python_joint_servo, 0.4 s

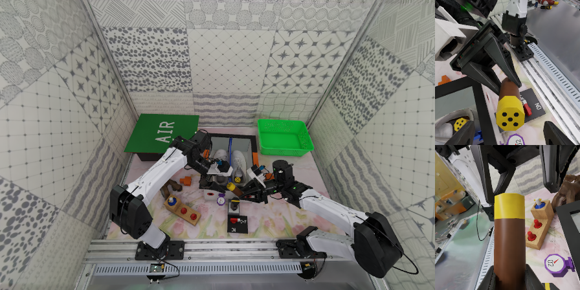R joints 30 67 33 5 -70 0, 159 -35 213, -20 97 -16, 88 11 -47, 26. L joints -31 89 85 -73 56 80, 186 33 263, -34 -78 -53, -90 43 -6, 67. Camera -132 80 886, 63 -2 -77, -1 -100 2
right.servo_j([0.517, 1.173, 0.582, 0.085, -1.226, 0.000])
right.gripper.move(0.026)
left.servo_j([-0.543, 1.555, 1.481, -1.280, 0.976, 1.396])
left.gripper.move(0.067)

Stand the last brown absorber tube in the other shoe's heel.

right.gripper.move(0.000)
left.servo_j([-0.578, 1.517, 1.450, -1.197, 0.964, 1.328])
left.gripper.move(0.068)
